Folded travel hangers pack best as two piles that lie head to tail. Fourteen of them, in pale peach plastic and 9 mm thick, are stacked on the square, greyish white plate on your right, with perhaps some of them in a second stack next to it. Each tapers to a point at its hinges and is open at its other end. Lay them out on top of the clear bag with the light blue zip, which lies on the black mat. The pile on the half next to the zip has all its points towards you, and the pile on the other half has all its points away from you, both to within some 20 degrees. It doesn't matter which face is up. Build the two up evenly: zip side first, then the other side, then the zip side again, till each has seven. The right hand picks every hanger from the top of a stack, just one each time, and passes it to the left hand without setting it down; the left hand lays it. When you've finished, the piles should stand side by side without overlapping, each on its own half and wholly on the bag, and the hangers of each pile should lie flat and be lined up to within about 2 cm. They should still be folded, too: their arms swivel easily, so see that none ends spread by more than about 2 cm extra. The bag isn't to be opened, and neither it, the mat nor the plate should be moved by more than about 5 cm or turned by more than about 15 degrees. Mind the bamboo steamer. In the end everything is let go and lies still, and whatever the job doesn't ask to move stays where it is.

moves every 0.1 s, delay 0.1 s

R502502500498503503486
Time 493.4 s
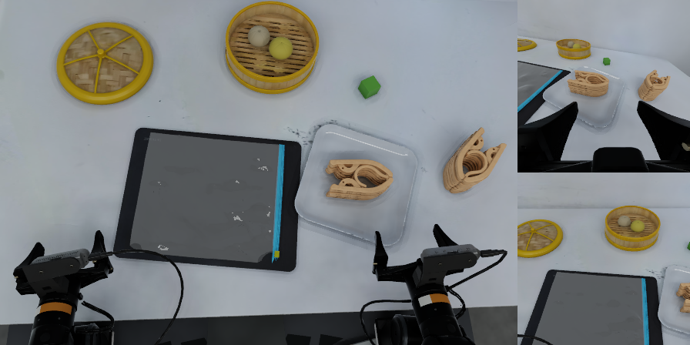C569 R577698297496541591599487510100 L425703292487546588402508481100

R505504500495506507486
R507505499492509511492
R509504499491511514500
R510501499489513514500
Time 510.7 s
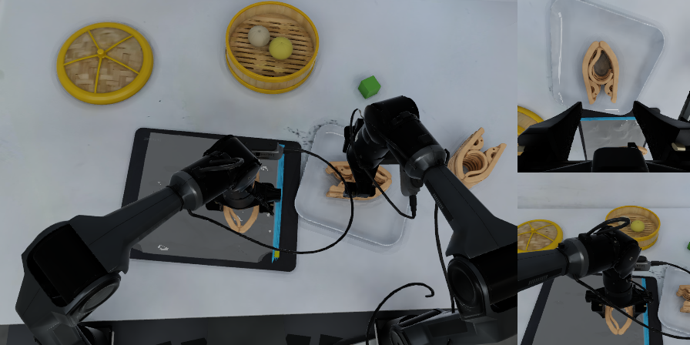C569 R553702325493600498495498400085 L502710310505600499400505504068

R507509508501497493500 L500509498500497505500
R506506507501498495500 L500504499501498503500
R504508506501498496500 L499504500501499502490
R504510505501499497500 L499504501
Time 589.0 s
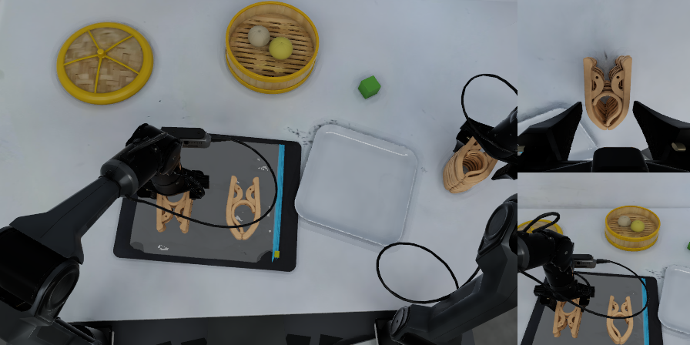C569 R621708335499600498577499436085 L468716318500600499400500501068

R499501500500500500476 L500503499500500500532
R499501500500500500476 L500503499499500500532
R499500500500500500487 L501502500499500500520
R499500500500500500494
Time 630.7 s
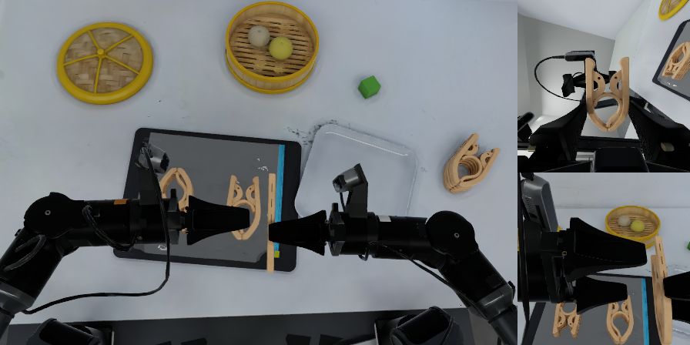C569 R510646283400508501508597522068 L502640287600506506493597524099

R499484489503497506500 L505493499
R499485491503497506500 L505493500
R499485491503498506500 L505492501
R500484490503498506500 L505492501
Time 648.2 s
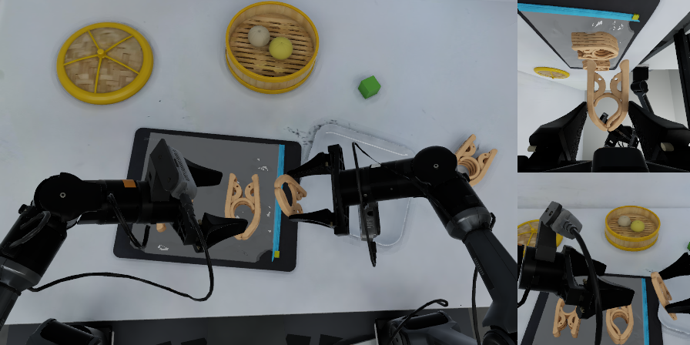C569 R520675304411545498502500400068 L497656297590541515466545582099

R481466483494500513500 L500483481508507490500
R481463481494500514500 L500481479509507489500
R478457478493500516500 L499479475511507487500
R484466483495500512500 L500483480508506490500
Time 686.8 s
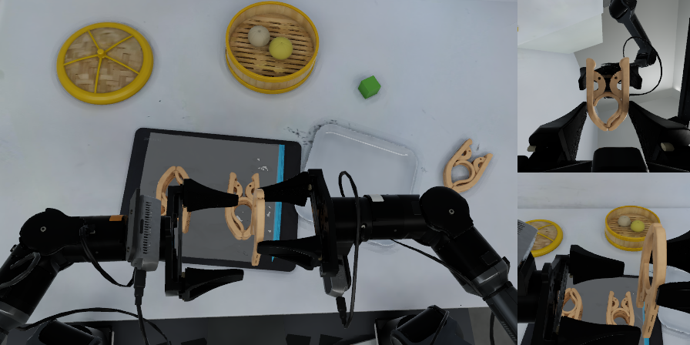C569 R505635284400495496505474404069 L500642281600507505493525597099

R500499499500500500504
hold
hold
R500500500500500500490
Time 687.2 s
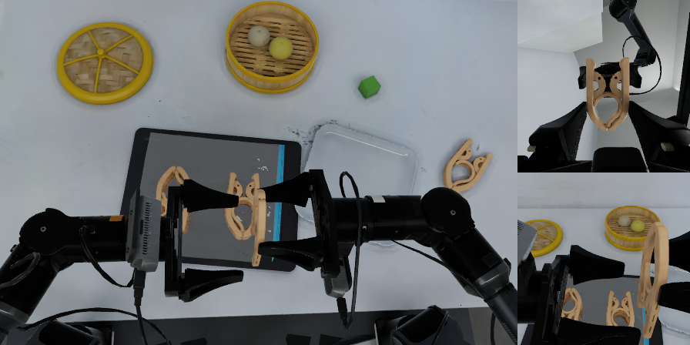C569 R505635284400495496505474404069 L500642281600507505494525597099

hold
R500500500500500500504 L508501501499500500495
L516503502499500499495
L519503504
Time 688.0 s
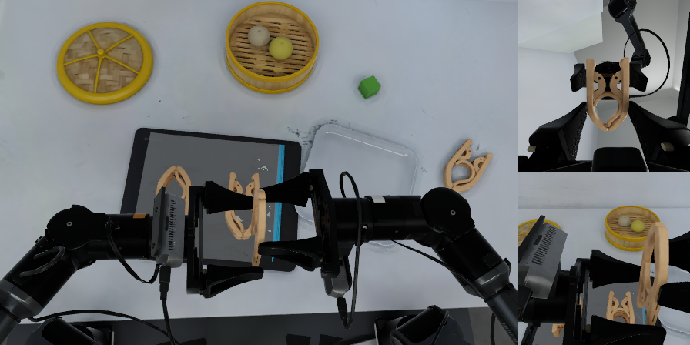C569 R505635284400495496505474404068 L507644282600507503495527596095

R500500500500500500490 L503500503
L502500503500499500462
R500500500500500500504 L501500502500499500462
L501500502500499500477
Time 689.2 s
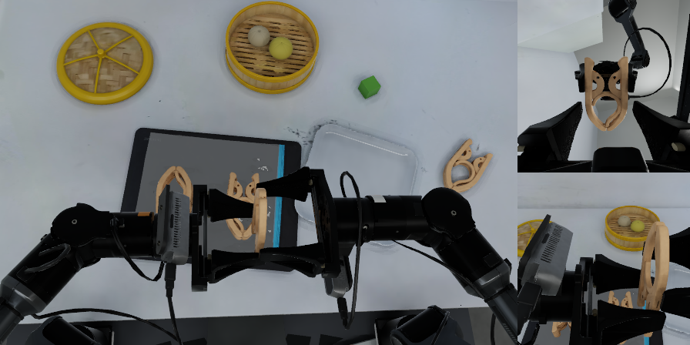C569 R506634284400495497504474403085 L508644283600507504494527596063

R513531504505499489500 L473520505496495506500
R510532502505499489500 L477519502495496505500
R508538505505499487500 L481519501494497506500
R508542509506499486500 L483519503493496507500
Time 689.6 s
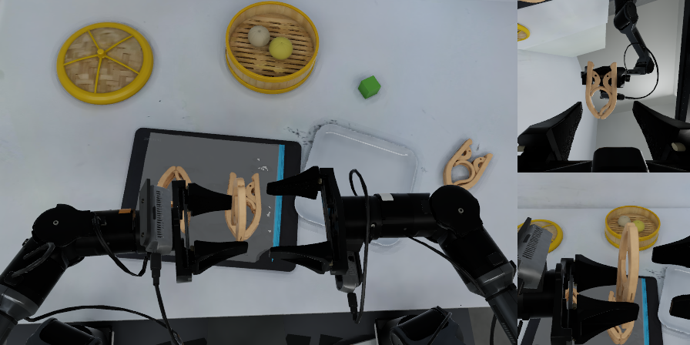C569 R509640286400502497503478402085 L501648287599511511486530594063

R509548513507499485500 L481521504492495509500
R507540510505499488500 L485517502494496507500
R509541512505498487500 L486517502493496508500
R510544514505498486500 L486518504492496509500
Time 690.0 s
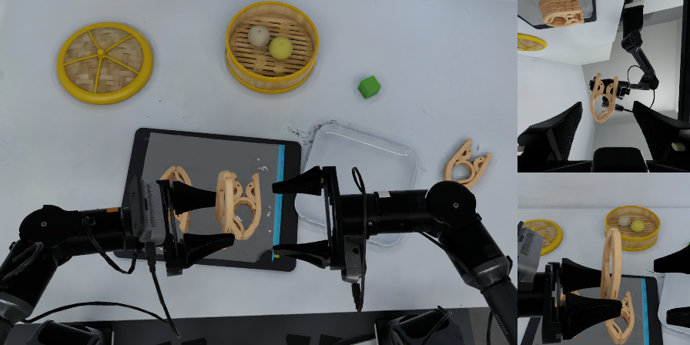C569 R512651289401515498500485401085 L496653290597519517477534591063

R513548515507498484500 L484521507490495510500
R510539511505498487500 L487515505493496508500
R513538511505498487500 L487513506493496508500
R517540514505498486500 L487514508492495509500
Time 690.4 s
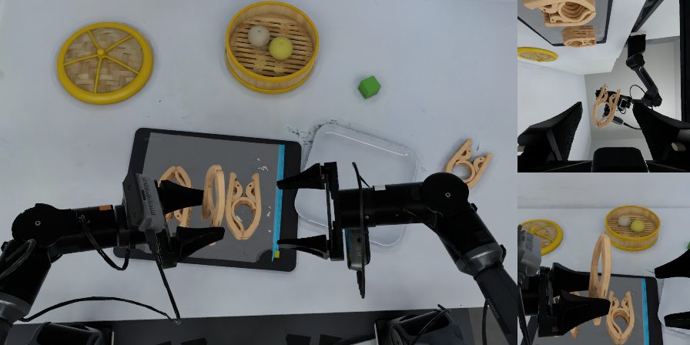C569 R515662294404528498500493400085 L491659293593530521468539586063

R521545517506497485500 L485517510490494510500
R517537512505497488500 L488514507492495508500
R519535510505496488500 L487514508492495509500
R523536511505496487500 L486514510491494510500
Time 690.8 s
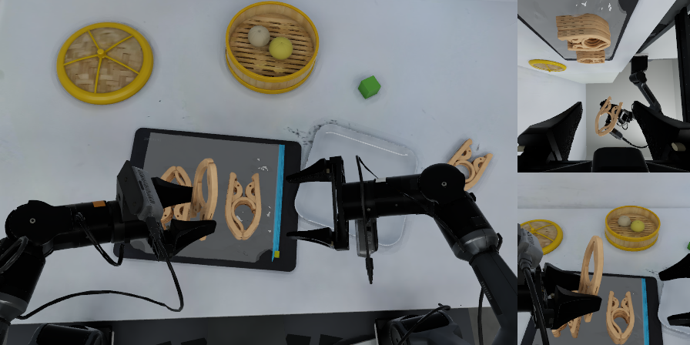C569 R520672299408540500500500400085 L487662296589539524459542581063

R527541513505495485500 L484516512489493511500
R521532509504495488500 L487514509491494509500
R524530509504495488500 L488514509492494509500
R528529511505494487500 L487515510491494510500
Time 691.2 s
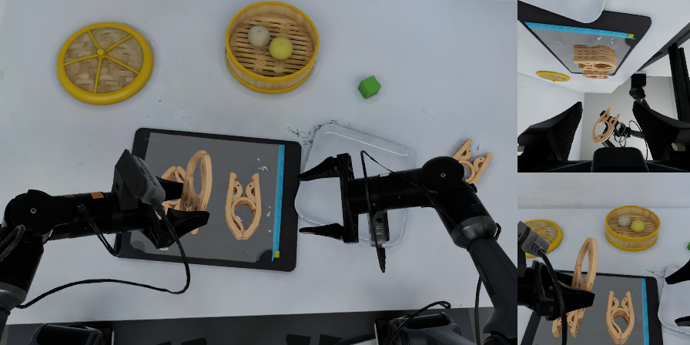C569 R526681304414551500503505400085 L484666299583550525450546574063

R533532513506493485500 L485515512490493511500
R526526509505494488500 L488512509492494509500
R529525508504493488500 L488512508492493509500
R533525509505493487500 L487513509492493510500
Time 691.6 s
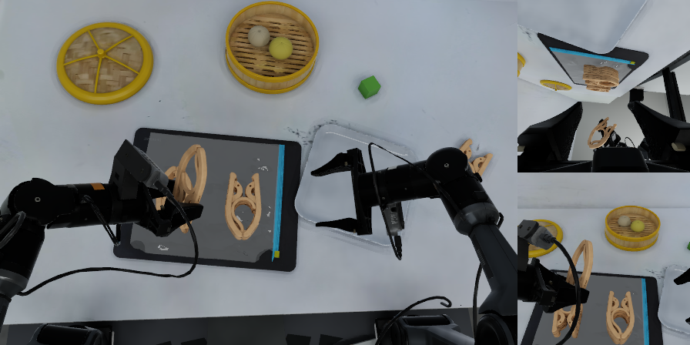C569 R535689308421561500509511401085 L480670302576560524442547566063

R538528512506492486500 L486515510491492511500
R530522507504493489500 L489512508493494509500
R532521507503493489500 L490512507493494509500
R536521508504492488500 L490513507493493510500
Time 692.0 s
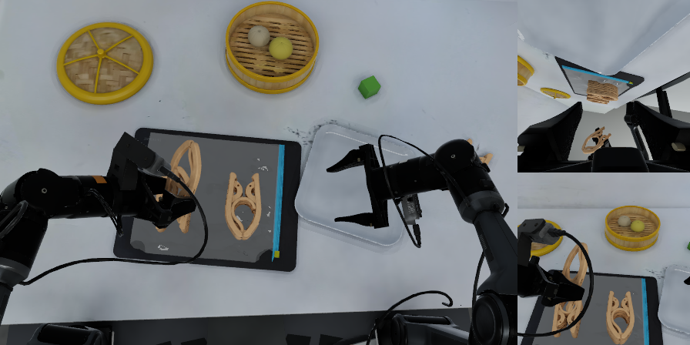C569 R544695312429570500516515402085 L477674305568569524433546558063

R542523510504491486500 L488514508491492512500
R533518506503492489500 L490511507493493510500
R534517505503491489500 L490512506493493510500
R537517506503491488500 L491513505493493510500
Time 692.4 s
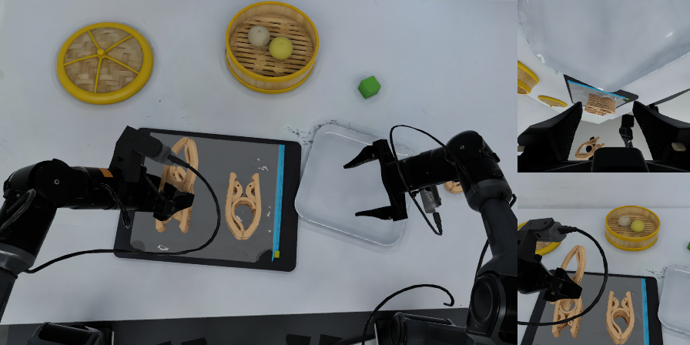C569 R555700316437578499524518405085 L474677307559577522425544550063

R544518508503489486500 L490515506492492512500
R535515505502491489500 L491511505494493509500
R536513505502491489500 L492511504494493510500
R539513505502490488500 L492513504494492511500
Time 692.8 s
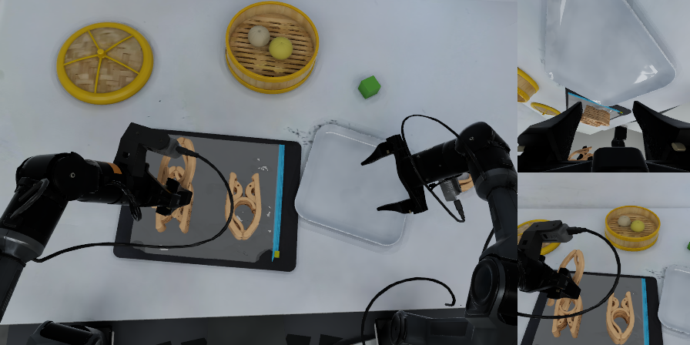C569 R565704320447585499533520408085 L472681309550585519418539541063

R545514507502489487500 L492515504493491512500
R536512504501491489500 L492512503494493510500
R537511504501490490500 L493512502494493510500
R540510505501489489500 L493513501494492511500
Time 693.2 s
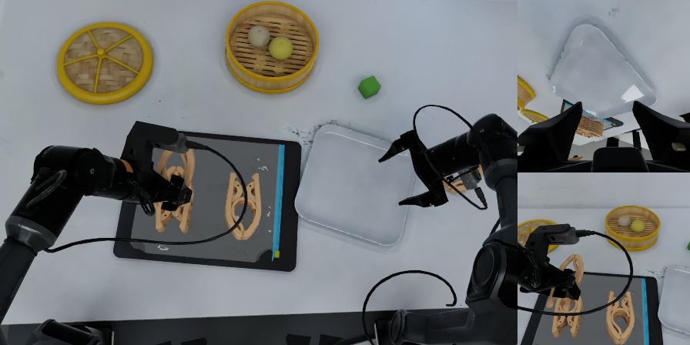C569 R576706324457590498543519412085 L471685310540590516411533532063

R547510507501488487500 L493516500492491512500
R537509503500490489500 L493513500494493510500
R538508503500490490500 L493513500494493510500
R541508504500489489500 L493514500494492512500
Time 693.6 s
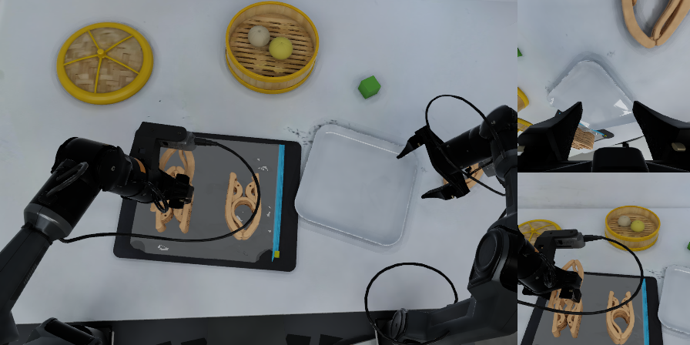C569 R588708327467594498553517417085 L471690310529595512406526523063

R547508506500488487500 L493517500493491513500
R537507503499490490500 L493513499495493511500
R538508503500490490500 L492513499495493510500
R541508505500489489500 L493514498495493511500
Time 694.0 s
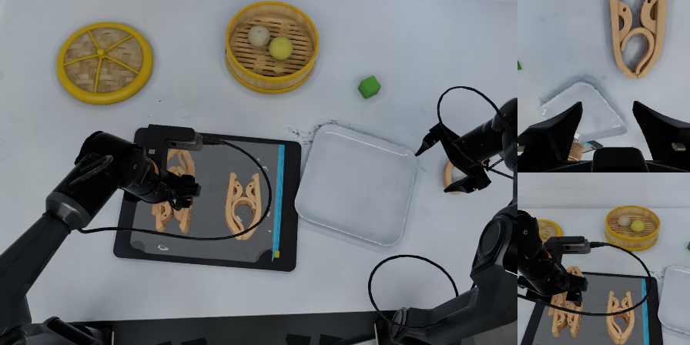C569 R599709331477597497562513423085 L470694310518598507403517515063

R546508506501488487500 L493516498495492512500
R539507505500490489500 L493513498496493510500
R535507505501491490500 L493511499497494509500
R531506505501492490500 L493510499497495508500
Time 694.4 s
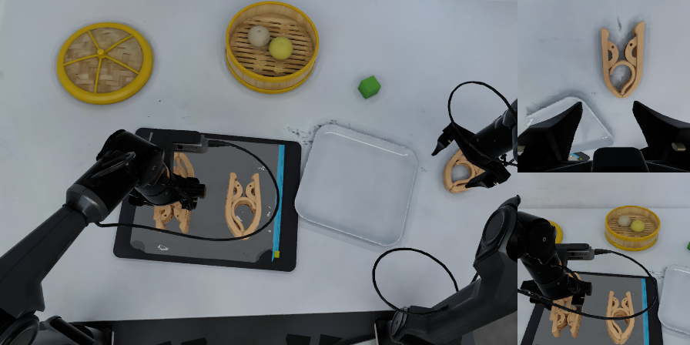C569 R610711333487599497570507429085 L470699309509600502401509507063

R530506504501492490500 L494510499498496507500
R527506504501493491500 L493509499498496506500
R524506503501493492500 L493507499498497506500
R520505502500494493500 L493506499499497505500
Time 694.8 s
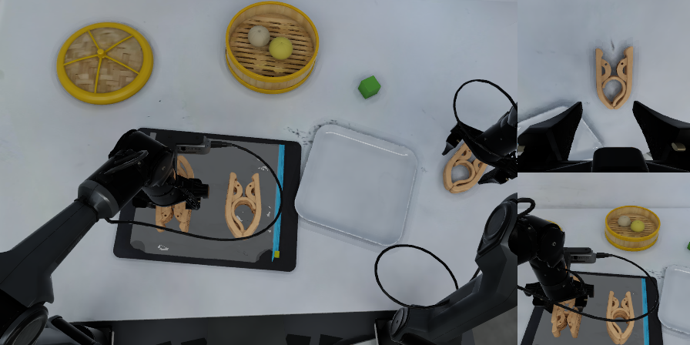C569 R616712335494600498575503434085 L470702309504600500400504503063

R515507501500496495500 L494507499499498504500
R511509500500497496500 L494508499500499503500
R510511499500498497500 L494510499500499503500
R508513498499498498500 L494511499500499503500
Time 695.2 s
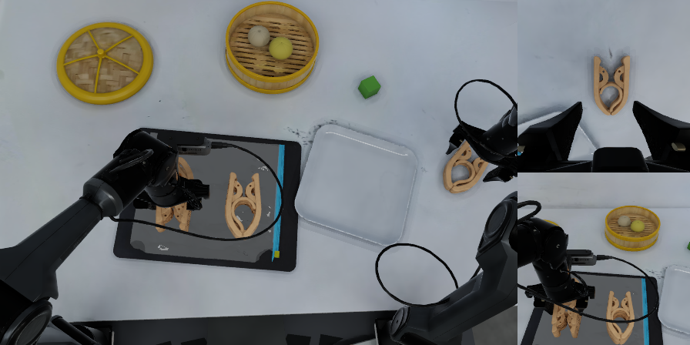C569 R619713336497600499577502436085 L470704309503600499400503502063

R507513496498498498500 L494510499500499503500
R507510496498498498500 L494507499
R506507496499498498500 L494504499
R506506496499498498500 L493503499
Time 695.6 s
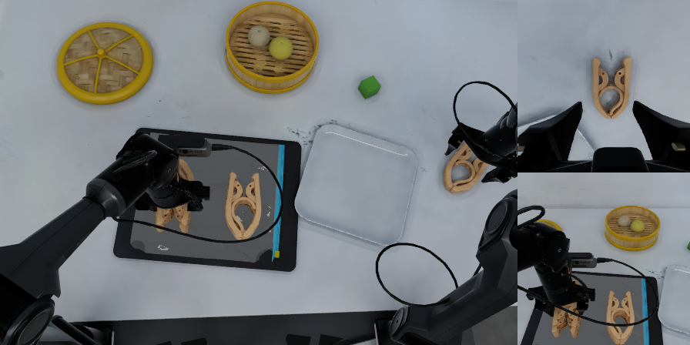C569 R619715336497600499577502436085 L470706309502600498400502501063

R506506496499498498500 L493503499
R507505496499498498500 L494503499
R506504497 L495502499
R504503498 L497501499
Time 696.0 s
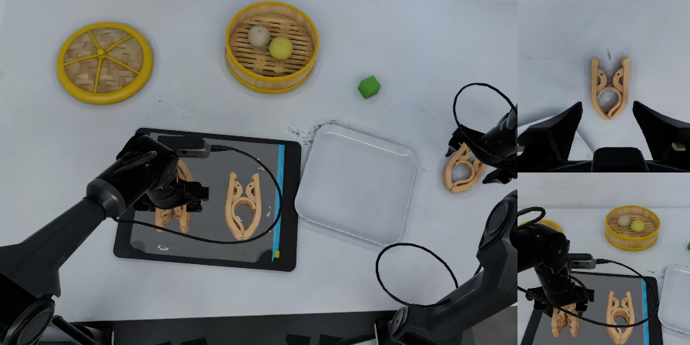C569 R620715336498600499578501437085 L469706309501600498400501501063

R501502499
hold
hold
hold
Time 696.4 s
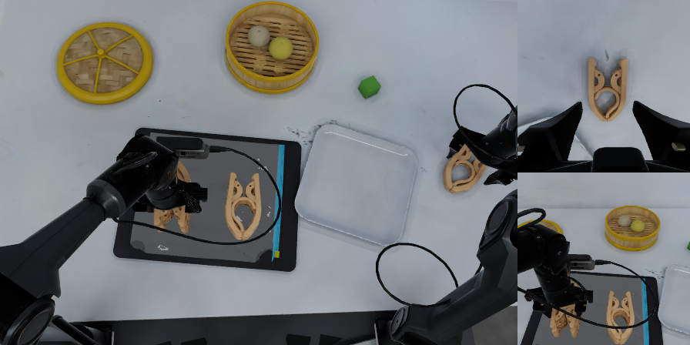C569 R621716335499600499578500438085 L468707309500600498400500501063

hold
R500506500500501500500 L500503500
R499512500500502500500 L500508501
R499514500 L500509501
R499513500 L500509501
R500509501 L500507500
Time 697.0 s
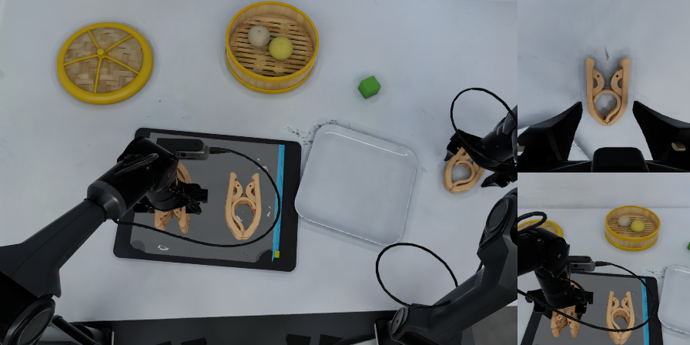C569 R621720335499600498578500438085 L468708309500600499400500501063

R500506501 L499506500
R500503501 L499504500
L499503500
R499500500500502500476 L499503500499500500537
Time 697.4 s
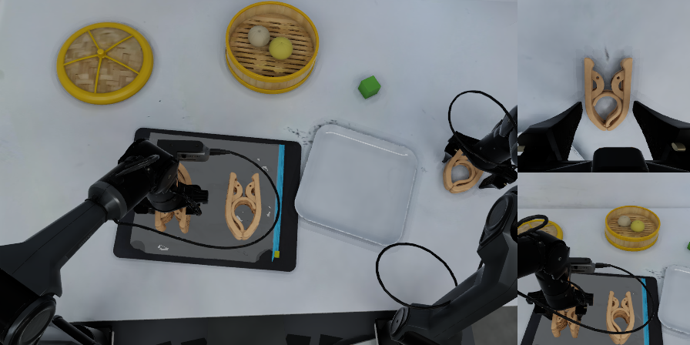C569 R621722335499600499578500437085 L468710309500600499400500501063

R499500500500502500476 L499503501499500500537
R499500500500501500488 L499502501499501500524
R499500500500501500493 L499501500500500500505
R499500500500500500493
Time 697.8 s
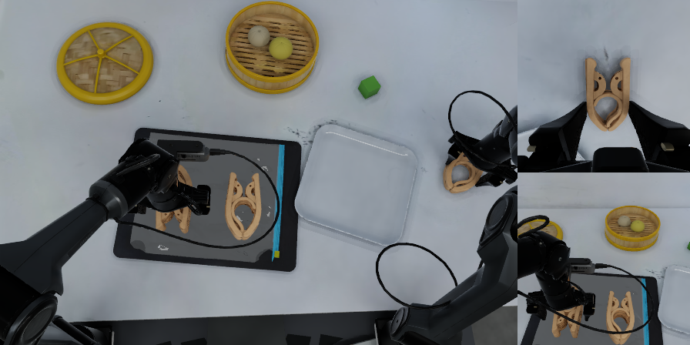C569 R621722335499600499577500436069 L468710309500600499400500501099

R499500500500500500493
hold
R496493500501498501490 L500492500500500498500
R493487499502497502490 L500485500501500497500
R482476498504495504504 L502475497501501494500
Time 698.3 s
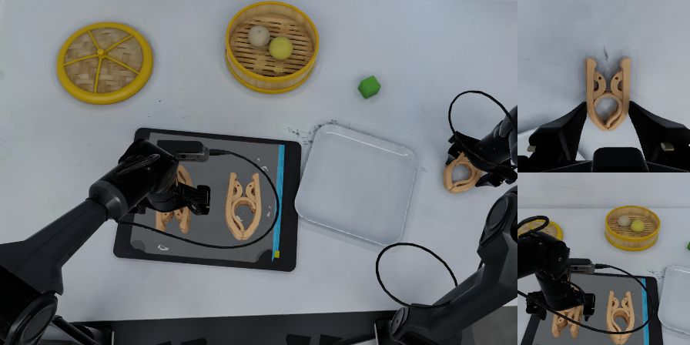C569 R621721335499600499577500436069 L468710309500600499400500501099

R470466498506493507500 L506467496501501491500
R461466498506492510490 L511468493500501489500
R456469498506491512490 L515472491500502489500
R454473497505491512504 L517476490499502488500
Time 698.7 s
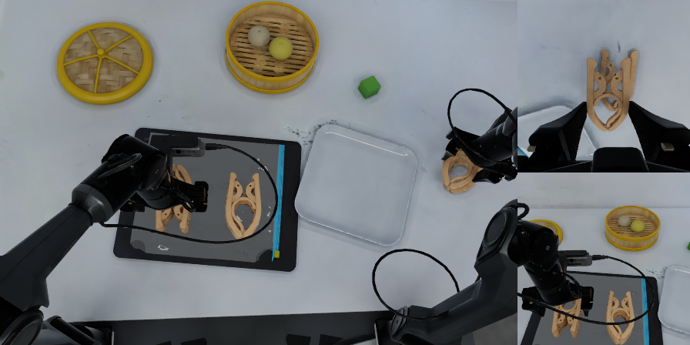C569 R614713335494600505581508441068 L470703308509600500400509502099

R453475496505492513500 L518477489499502487500
R452477496506492513500 L519478488499502486500
R452478495506491514490 L520479488499502486500
R464482497505493511490 L515483491499502490500
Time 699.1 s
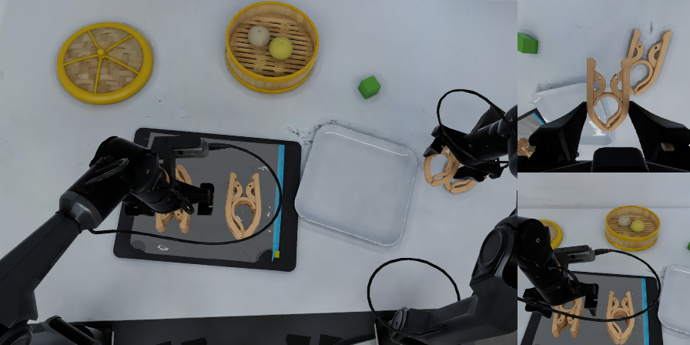C569 R600706334481598509583521448069 L475697305522598499402522503099

R463483496505493511504 L515484490498502489500
R460482495506493512500 L516483488498502487500
R453480494506492514500 L519481487498502485500
R463483496505493511490 L515485488498502489500
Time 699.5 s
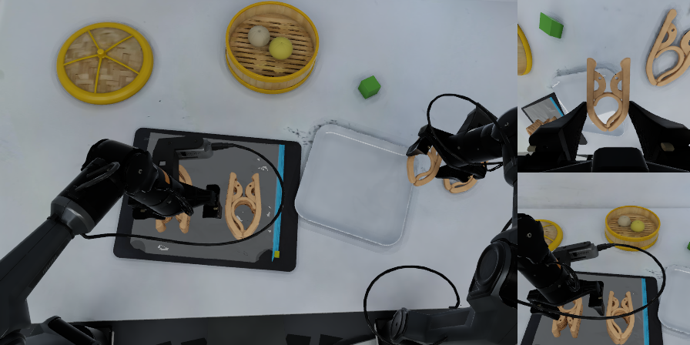C569 R589702332470595513583532454069 L480693302533594497406533505099

R463483495506493511490 L514485488498502488500
R460482493507493512504 L515484487498502487500
R454479492508492514500 L518481486498503485500
R463482494506493511490 L514484489499502488500
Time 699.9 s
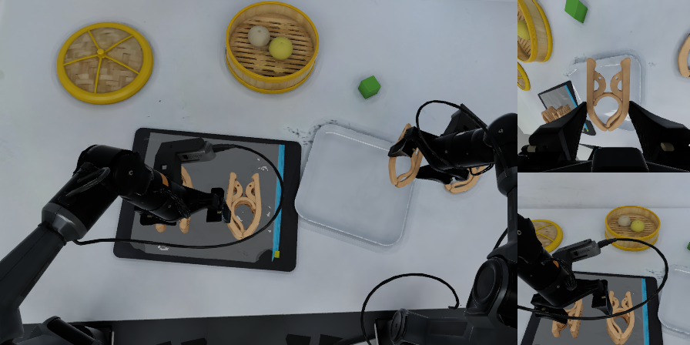C569 R578698330459590516581544461068 L485689299545589494411545505099

R463481493506493511490 L514483490499502487500
R461480491507493512504 L515482490499502486500
R455478489508492514500 L517479490500502484500
R464482492506493512500 L514482492500501487500
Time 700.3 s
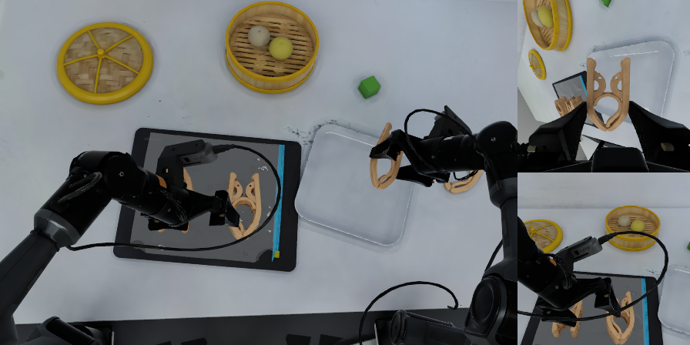C569 R566693328449584519578554468068 L489685296557582492418557506099

R464481492507494512490 L514481493501501487500
R462479490508494512490 L514479493501501485500
R457476487509493514504 L516476493501501483500
R467479491507494511500 L513480495501501487500
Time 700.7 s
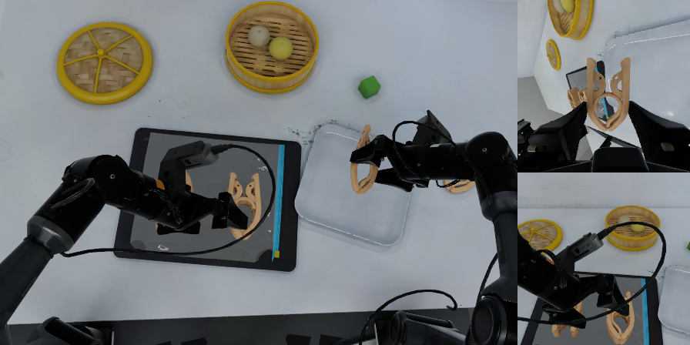C569 R555689324438576519572565476068 L493680294567573491427568507099

R468478491508494511490 L512479496502500487500
R465477489509494512490 L512477495503500485500
R460474486510494513504 L514473494503500483500
R469478490508495511500 L511478496502500486500
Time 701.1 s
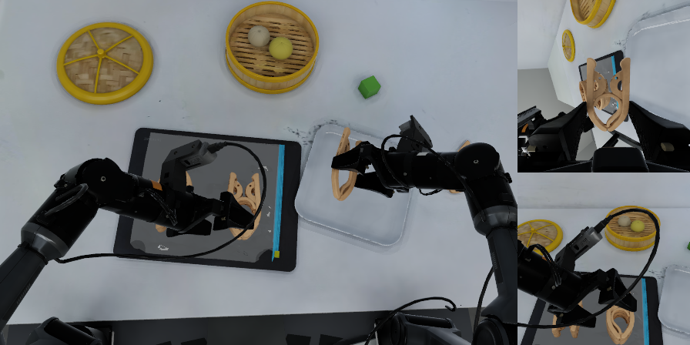C569 R545684319429567520565574484068 L497674292577563492437577508099

R471477489508495511490 L510476496503500487500
R469474486509495512490 L510474496503500486500
R464471483510494514504 L511469495504500484500
R472475487508495511500 L509475496503500487500
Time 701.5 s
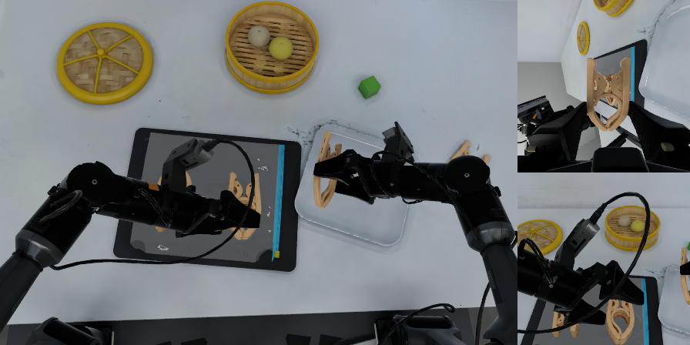C569 R535679314421558519557581492068 L500668292585552494448585510099

R469470481509494514490 L508468494505499483500
R462462473511492518490 L507460493506499480500
R457453463512490521504 L504452490508498476500
R458448459512489523500 L501448489509498476500
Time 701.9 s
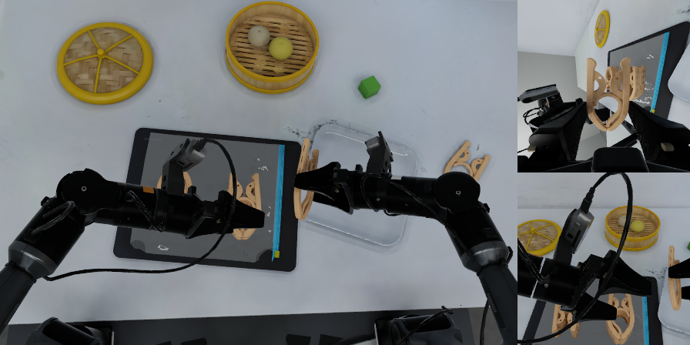C569 R524671307412544517545589502068 L503659290593537497464592514099

R465446457512489523490 L497451489508497477500
R471446455511488523490 L494453488508497478500
R480451461509489520504 L494462490506498483500
R487458467508491516500 L495471491505500487500
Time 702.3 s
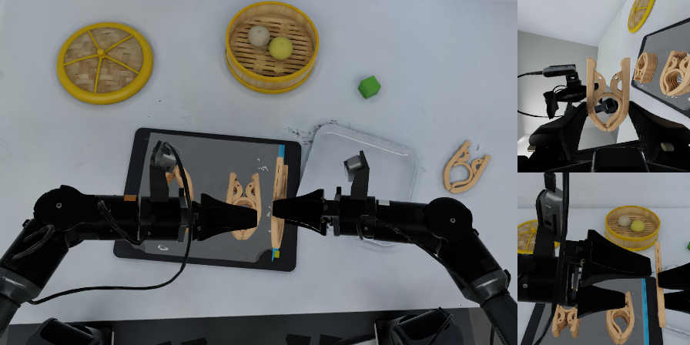C569 R513656292403522509523596515068 L502645288599515504485597521099

R492465474506493513500 L497478492504501490500
R494472479505494511490 L498483492503501492500
R496476484505495509490 L501487494502501495500
R497479486504496508504 L503491496501501497500
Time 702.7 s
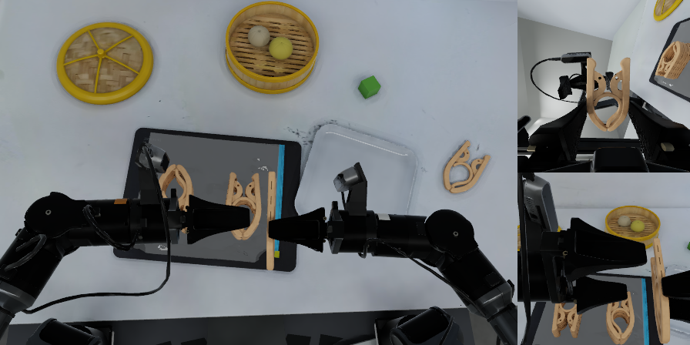C569 R510648284401510502510597520068 L502640287600506506493597524099

R498480487504497508500 L505493498501501498500
R499481489504497507490 L505493499
R500483491504498506490 L505493500
R500484491503498506504 L505493501
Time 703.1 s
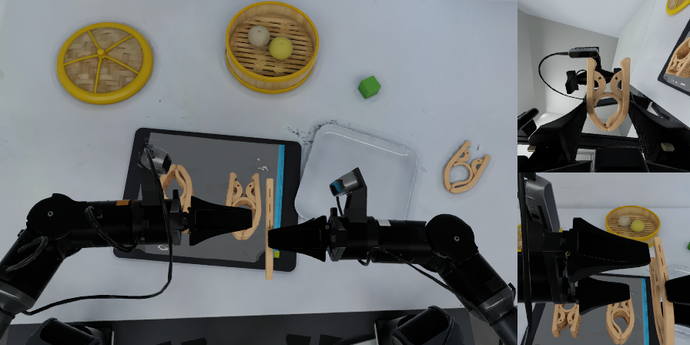C569 R509645281400505499505597522068 L502639287600506506493597524099

R499483491503497506500 L506492501501501497500
R499484492503497506490 L506492501501501497500
R500486494503498505490 L504492501
R500487495503499505504 L503492500
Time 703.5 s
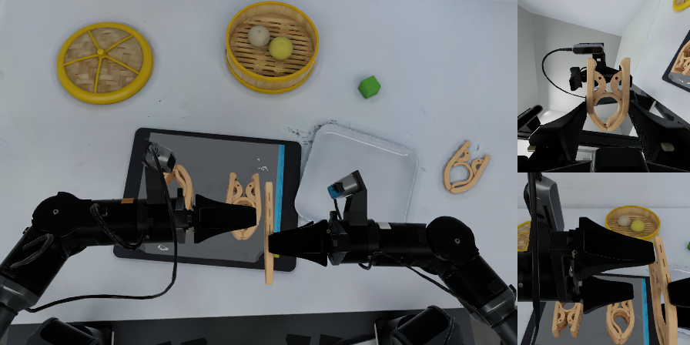C569 R509643279400503497502597522068 L504640287600505506494597524099

R501488496503499504500 L502492499
R501489497503499504500 L502492499
R501490497503499504490 L502492499
R501490497503499504490 L501493499
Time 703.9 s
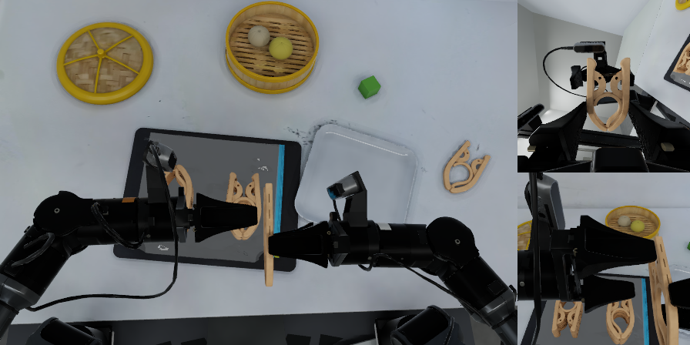C569 R509642279400502497501597523069 L504639287600504506494597524099

R501491497503499503504 L500496499
R501493497 L500498499
R500495497
R500496498501499501490
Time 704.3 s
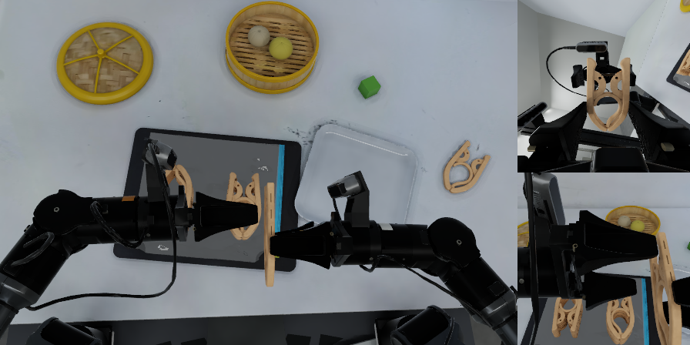C569 R509641278400500496499597525069 L504638288600503506496597525099

R500498499
R500499499500500500504
hold
hold
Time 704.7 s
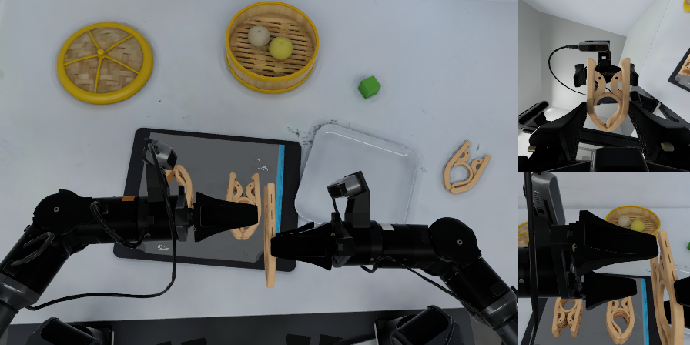C569 R509640278400499496498597526068 L504638287600503506496597525099

R500501501499500500490
hold
R500501501499500500504
L508501501499500501495
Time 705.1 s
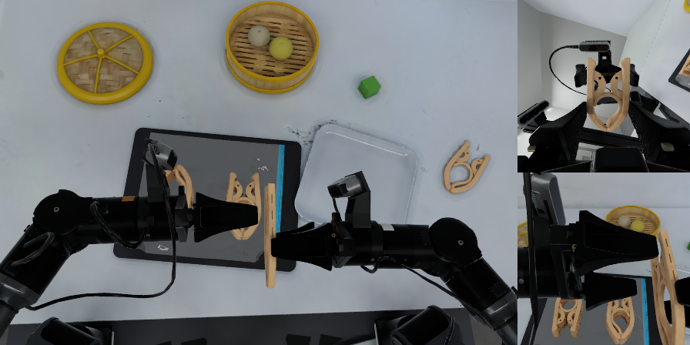C569 R509640278400499496498597526068 L504638287600503505496597525099

R500501500499500500490 L515501501499500501494
L517501503
R499501500499500500504 L516501505498497501500
L511501505
